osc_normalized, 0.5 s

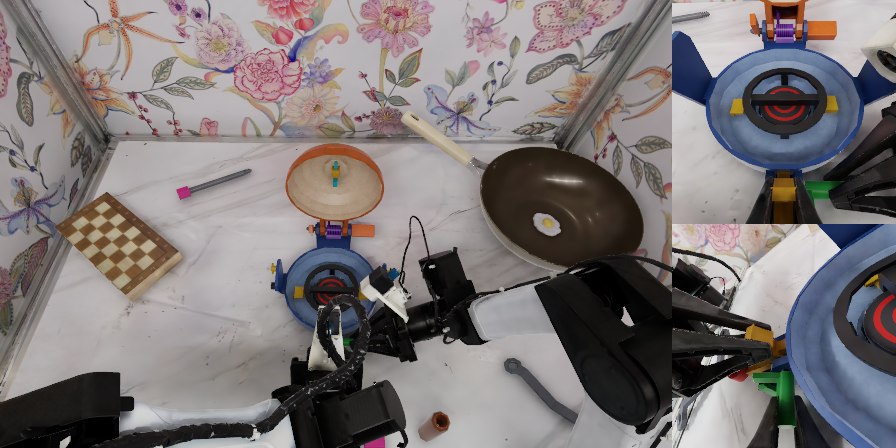R 237 -40 31, -18 93 -32, 82 -4 -57, 12. L 228 11 59, 86 -2 -51, -3 -100 -1, 15. Camera 8 8 696, 58 -1 -81, 0 -100 1

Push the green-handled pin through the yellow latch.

[-0.015, 0.013, 0.000, -0.001, -0.001, 0.005, 1.00, 0.000, 0.000, 0.000, 0.000, 0.000, 0.000, 1.00]
